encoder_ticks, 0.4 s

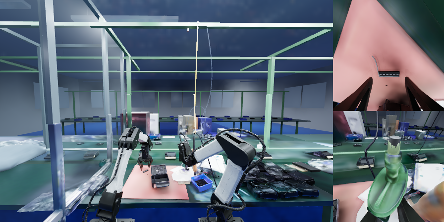R joints 35 74 32 15 43 16, 348 -157 173, 93 -19 -32, -18 -98 5, 24. L joints -12 124 96 -61 -1 -49, 405 177 37, 1 1 -100, 61 -79 -1, 66. Camera -417 4 562, 100 -1 -6, -1 -100 0
2446,2886,2411,2221,2541,2230,24,1913,3462,3137,1351,2040,1485,66

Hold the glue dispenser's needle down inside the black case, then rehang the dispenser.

2438,2879,2409,2260,2575,2236,0,1914,3463,3131,1356,2042,1485,66
